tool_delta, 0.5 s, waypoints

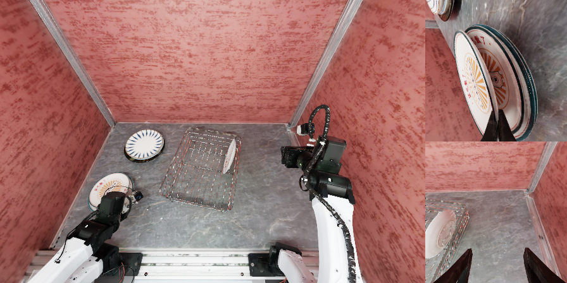R 294 504 378, 1 53 85, 100 0 -1, 59. L -411 736 263, -42 65 63, 39 76 -53, 5. Camera 799, 1 77 63, 100 -1 0

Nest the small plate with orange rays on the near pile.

R500500500500500500501 L497502501500499500511
